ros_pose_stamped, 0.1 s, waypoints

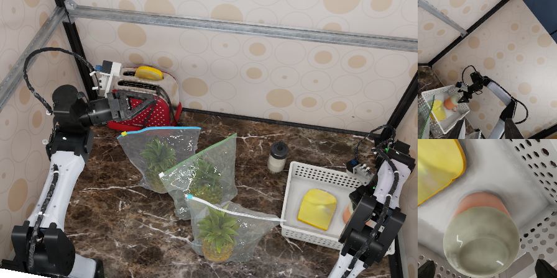R 374 -465 121, 7 -3 -100, 65 -76 7, 92. L 340 178 488, 41 -91 8, -59 -20 78, 37. Camera -286 -74 1168, 61 10 -79, 17 -99 1
right_pose: {position: {x: 0.3736, y: -0.4652, z: 0.1207}, orientation: {x: 0.937, y: 0.346, z: 0.029, w: 0.027}}
right_gripper: {position: 0.0920}
left_pose: {position: {x: 0.3398, y: 0.1780, z: 0.4884}, orientation: {x: 0.674, y: -0.083, z: 0.383, w: 0.627}}
left_gripper: {position: 0.0366}

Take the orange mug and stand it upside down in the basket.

right_pose: {position: {x: 0.3461, y: -0.4548, z: 0.2152}, orientation: {x: 0.958, y: 0.276, z: 0.064, w: 0.050}}
right_gripper: {position: 0.0934}
left_pose: {position: {x: 0.3398, y: 0.1782, z: 0.4886}, orientation: {x: 0.673, y: -0.083, z: 0.382, w: 0.628}}
left_gripper: {position: 0.0369}
